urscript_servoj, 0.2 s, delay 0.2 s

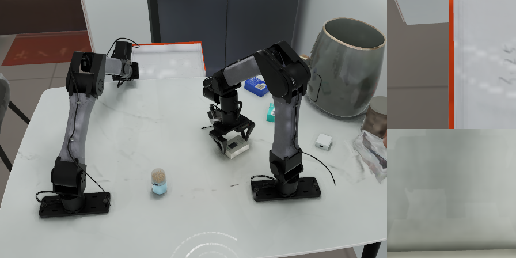R joints 33 98 56 -59 1 2, 191 -183 18, -17 -10 -98, 51 -86 0, 91. L joints -14 144 107 -3 -8 -9, 637 179 15, 77 -4 -64, -4 -100 2, 3. Camera -735 3 967, 73 -4 -68, -8 -100 -2
servoj([0.5699, 1.7043, 0.9794, -1.0331, 0.0093, 0.0323]) # right
rq_move(2) # right
servoj([-0.2415, 2.5061, 1.8716, -0.0607, -0.1440, -0.1616]) # left
rq_move(247) # left

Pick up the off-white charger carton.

servoj([0.5686, 1.7021, 0.9708, -1.0818, 0.0095, 0.0318]) # right
rq_move(0) # right
rq_move(253) # left
